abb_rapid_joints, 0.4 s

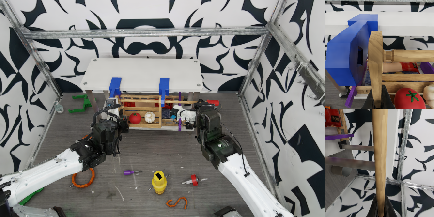R joints 23 64 61 -14 27 -83, 366 -226 340, 96 -7 -25, 25 -1 97, 10. L joints -46 80 56 8 -41 -11, 374 91 281, 98 -5 -22, -5 -100 1, 8. Camera -110 -83 889, 63 0 -77, -1 -100 -1
T_ROB_R: MoveAbsJ [23.4,63.7,60.9,-13.6,27.3,-82.7], vmax, fine, tool0;
T_ROB_R: g_MoveTo 9.7;
T_ROB_L: MoveAbsJ [-45.8,79.6,56.2,7.7,-40.7,-10.6], vmax, fine, tool0;
T_ROB_L: g_MoveTo 7.9;

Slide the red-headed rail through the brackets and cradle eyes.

T_ROB_R: MoveAbsJ [24.6,64.2,61.3,-13.5,27.4,-81.5], vmax, fine, tool0;
T_ROB_R: g_MoveTo 7.6;
T_ROB_L: g_MoveTo 0.0;
